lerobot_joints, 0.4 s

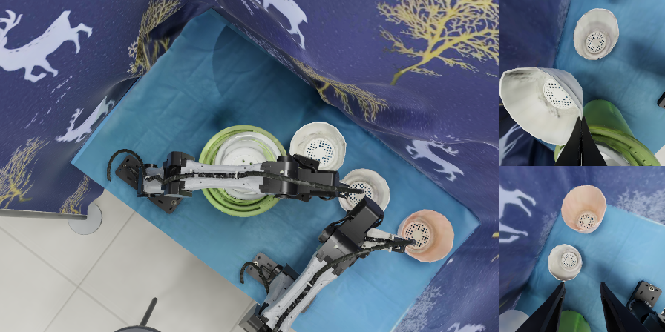R joints -5 66 73 -74 18 58, 233 -305 238, 34 -34 -87, -89 -42 -18, 50. L joints -57 114 125 -84 -12 16, 261 -109 242, 33 -14 -93, -90 -35 -27, 1. Camera 72 -69 1690, 8 6 -99, 59 -80 0
{"right_j1.pos": -5.2, "right_j2.pos": 65.8, "right_j3.pos": 73.2, "right_j4.pos": -74.3, "right_j5.pos": 18.2, "right_j6.pos": 58.1, "right_grip.pos": 53, "left_j1.pos": -57.1, "left_j2.pos": 113.8, "left_j3.pos": 125.0, "left_j4.pos": -83.7, "left_j5.pos": -12.0, "left_j6.pos": 15.7, "left_grip.pos": 2}

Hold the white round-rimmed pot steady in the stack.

{"right_j1.pos": -5.2, "right_j2.pos": 65.8, "right_j3.pos": 73.2, "right_j4.pos": -74.3, "right_j5.pos": 18.2, "right_j6.pos": 58.1, "right_grip.pos": 53, "left_j1.pos": -57.2, "left_j2.pos": 122.1, "left_j3.pos": 126.0, "left_j4.pos": -82.2, "left_j5.pos": -12.9, "left_j6.pos": 11.8, "left_grip.pos": 0}
